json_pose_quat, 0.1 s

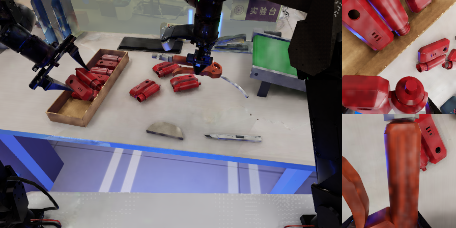R 375 -76 134, 12 3 -99, 97 -22 11, 53. L 356 265 105, 15 -53 -83, 60 -62 51, 67. Camera -143 -15 491, 69 3 -73, 2 -100 -2
{"right": {"position": [0.375, -0.076, 0.134], "rotation": [0.024, 0.779, 0.624, 0.056], "gripper": 0.053}, "left": {"position": [0.356, 0.265, 0.105], "rotation": [0.287, 0.901, 0.325, -0.018], "gripper": 0.067}}

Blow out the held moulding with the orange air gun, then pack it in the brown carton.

{"right": {"position": [0.356, -0.073, 0.110], "rotation": [0.005, 0.680, 0.733, 0.012], "gripper": 0.012}, "left": {"position": [0.340, 0.287, 0.088], "rotation": [0.255, 0.843, 0.462, -0.101], "gripper": 0.027}}
